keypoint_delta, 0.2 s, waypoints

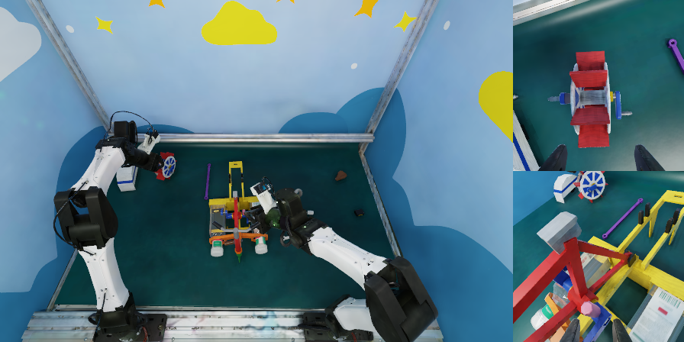R -15 719 403, -72 51 47, 66 28 70, 26. L -394 735 631, 16 85 50, 95 1 -32, 54. Camera 871, 0 78 63, 100 0 0

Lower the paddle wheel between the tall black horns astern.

R500500500497499497503501503 L496512505502504495492505493
